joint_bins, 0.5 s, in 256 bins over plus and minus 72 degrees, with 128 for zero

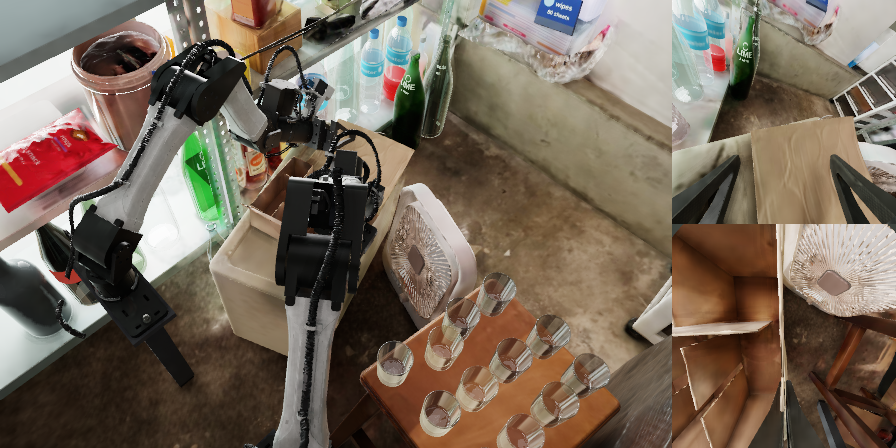R joints 39 139 90 -30 5 27, 378 59 45, 21 6 -97, 21 -98 -2, 2. L joints 15 153 81 40 30 -13, 577 298 37, 84 -29 -46, -6 -89 45, 93. Camera -32 -327 960, 39 40 -83, 72 -69 0

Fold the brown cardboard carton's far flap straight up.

128 128 128 128 128 128 0 128 129 132 121 136 134 255
